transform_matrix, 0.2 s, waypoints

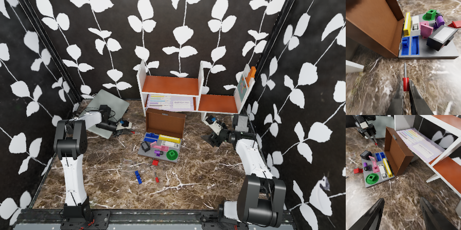R 354 -241 180, 56 61 -56, 79 -60 13, 70. L 442 169 44, 6 -82 -56, -97 9 -24, 13. Camera -131 -64 882, 65 -1 -76, 0 -100 2
right matrix: 0.258 0.786 0.562 0.354 0.518 -0.603 0.606 -0.241 0.816 0.135 -0.563 0.180; gripper: 0.070
left matrix: -0.251 -0.966 0.061 0.442 -0.558 0.093 -0.824 0.169 0.791 -0.241 -0.563 0.044; gripper: 0.013

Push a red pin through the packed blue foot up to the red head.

right matrix: 0.240 0.860 0.450 0.350 0.577 -0.499 0.647 -0.215 0.781 0.104 -0.616 0.137
left matrix: -0.246 -0.967 0.067 0.443 -0.562 0.086 -0.823 0.172 0.790 -0.240 -0.564 0.044; gripper: 0.000
